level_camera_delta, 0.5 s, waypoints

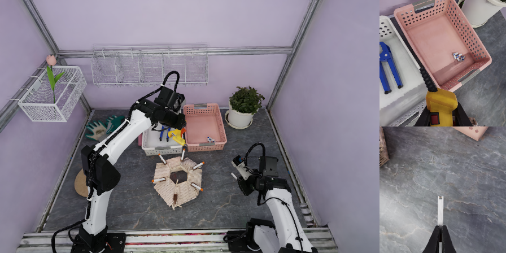R 215 796 360, -33 82 47, 81 -2 59, 6. L -39 657 570, 42 80 43, 86 -21 -46, 29. Camera 874, 0 77 64, 100 0 0

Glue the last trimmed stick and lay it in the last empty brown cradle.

R467437522504498498494 L507500494500501500471
